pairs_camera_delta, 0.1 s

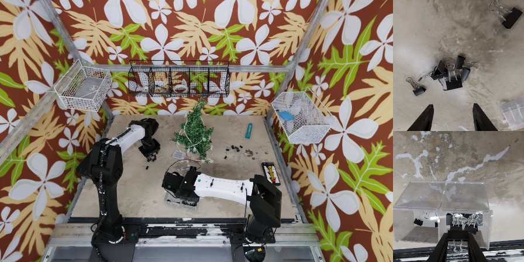R -37 296 785, -3 41 91, 98 19 -5, 24. L -254 140 962, 0 64 77, 75 -50 42, 44. Camera 891, 0 -64 -77

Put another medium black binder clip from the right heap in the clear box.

R: position x=+0 y=+0 z=+1 rotation rx=+0.0 ry=-0.1 rz=+0.4 grip=-11 | L: rotation rx=+0.1 ry=+0.0 rz=+0.0 grip=+1
